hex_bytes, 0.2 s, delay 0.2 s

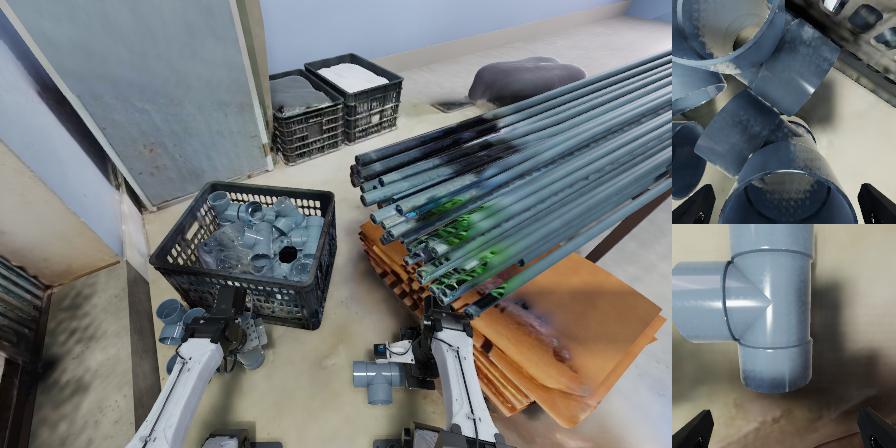R 161 787 234, -23 97 3, 2 -3 100, 94. L -274 765 284, -12 96 27, 93 1 38, 91. Camera 888, -2 73 68, 100 3 0

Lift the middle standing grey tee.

80680180180080080000380080080080080080006B
